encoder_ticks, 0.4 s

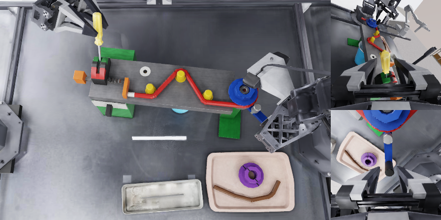R joints 3 -28 40 -1 79 54, -5 -260 178, 1 0 -100, 65 -76 1, 34. L joints 60 3 25 -78 86 85, 186 121 262, -52 -82 -22, -77 35 53, 36. Camera -151 -22 794, 29 1 -96, 0 -100 -1
2077,1729,2498,2034,2943,2657,34,2726,2083,2332,1165,3027,3017,36

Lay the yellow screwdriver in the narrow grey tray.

2077,1729,2498,2034,2943,2657,34,2726,2083,2336,1162,3024,3017,0
